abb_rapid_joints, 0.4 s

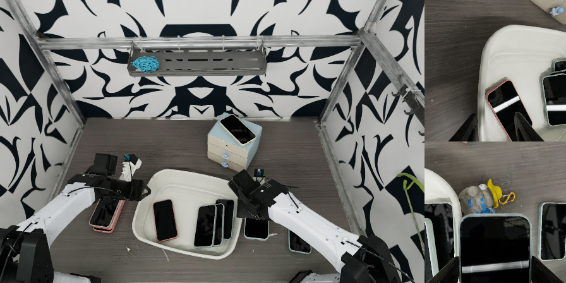R joints 37 78 58 -59 20 44, 243 -192 127, 34 -16 -93, -16 -98 11, 74. L joints -8 84 53 -33 25 -3, 319 193 107, 33 -47 -82, -25 -88 41, 44. Camera -95 -42 910, 62 -1 -78, -1 -100 0
T_ROB_R: MoveAbsJ [37.1,78.0,57.7,-58.5,20.0,43.5], vmax, fine, tool0;
T_ROB_R: g_MoveTo 74.0;
T_ROB_L: MoveAbsJ [-8.1,83.6,52.9,-33.5,25.2,-2.7], vmax, fine, tool0;
T_ROB_L: g_MoveTo 44.5;

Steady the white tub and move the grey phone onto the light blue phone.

T_ROB_R: MoveAbsJ [18.2,65.1,50.6,-53.4,12.6,23.8], vmax, fine, tool0;
T_ROB_R: g_MoveTo 33.7;
T_ROB_L: MoveAbsJ [-12.3,75.9,58.2,-49.6,15.6,-11.5], vmax, fine, tool0;
